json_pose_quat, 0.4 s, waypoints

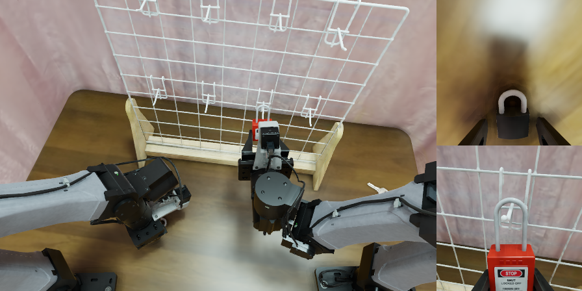R 267 -100 188, 100 -3 -4, -3 -100 5, 41. L 131 150 15, 4 -7 -100, -86 -50 0, 53. Camera -83 -1 720, 52 -1 -85, -2 -100 0
{"right": {"position": [0.267, -0.100, 0.188], "rotation": [0.029, 0.721, 0.007, 0.692], "gripper": 0.041}, "left": {"position": [0.131, 0.150, 0.015], "rotation": [0.019, 0.867, -0.498, 0.035], "gripper": 0.053}}

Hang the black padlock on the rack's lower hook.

{"right": {"position": [0.270, -0.100, 0.187], "rotation": [0.032, 0.719, 0.007, 0.694], "gripper": 0.030}, "left": {"rotation": [0.020, 0.866, -0.499, 0.035]}}
